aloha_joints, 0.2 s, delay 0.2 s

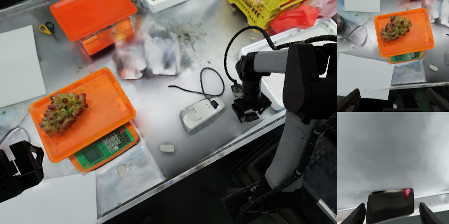R joints -23 130 74 -57 16 -17, 246 -363 24, -45 -11 -89, -1 -99 13, 76. L joints 13 76 97 -83 6 12, 274 256 393, 48 0 -88, 0 -100 0, 93. Camera 137 26 729, 33 -14 -93, -39 -92 0
[0.231, 1.331, 1.698, -1.452, 0.106, 0.208, 1.00, -0.399, 2.264, 1.297, -1.001, 0.275, -0.302, 0.82]

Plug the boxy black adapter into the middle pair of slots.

[0.231, 1.331, 1.698, -1.452, 0.106, 0.208, 1.00, -0.399, 2.264, 1.297, -1.000, 0.275, -0.302, 0.39]
